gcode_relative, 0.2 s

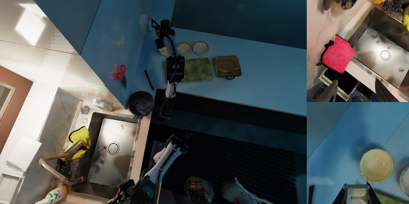R 150 -592 153, 25 -36 -90, -79 -61 3, 27. L 147 380 259, 47 33 -82, 59 -81 1, 57. Camera 55 106 1088, 6 -26 -96, -98 -21 0

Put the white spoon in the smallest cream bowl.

T1 G91 G1 X-9.0 Y-20.7 Z-11.2 A-0.2 B-0.5 C-2.2 S0.0
T2 G91 G1 X0.0 Y0.0 Z0.0 A0.0 B0.0 C0.0 S57.9
